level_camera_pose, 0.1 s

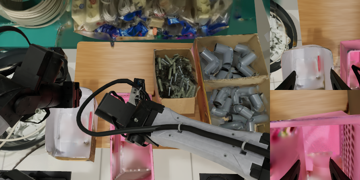R -12 660 154, -8 94 32, 99 11 -8, 49. L -189 575 201, 12 93 35, 99 -11 -5, 60. Camera 729, 0 94 35, 100 0 0
R497665288492594532599511492049 L453644300512593535599489495060

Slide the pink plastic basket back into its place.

R495665297491594534599511495050 L450649298514594531599489491060
